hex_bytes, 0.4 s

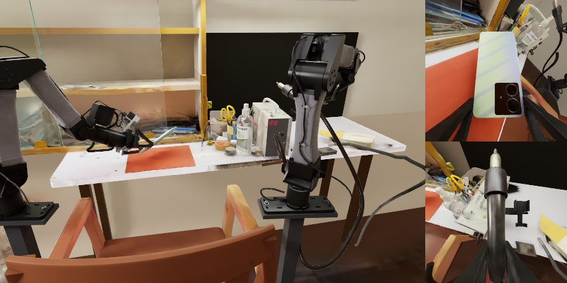R 344 252 960, -36 63 69, 89 2 45, 27. L -254 405 910, 79 45 42, 62 -53 -58, 78. Camera 475, 0 39 92, 100 0 0

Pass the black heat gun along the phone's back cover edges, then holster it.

69CA398BA75489F878FFF8508D27F773B91359B97A
